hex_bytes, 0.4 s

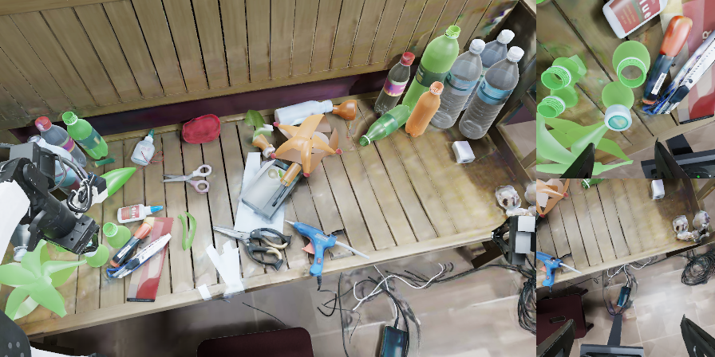R 381 490 180, 3 88 47, 100 0 -7, 92. L -377 692 246, 1 100 -1, 93 -2 -37, 51. Camera 797, 0 87 49, 100 0 0

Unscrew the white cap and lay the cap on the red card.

8008008008008008000007FA8027FF80080080074C
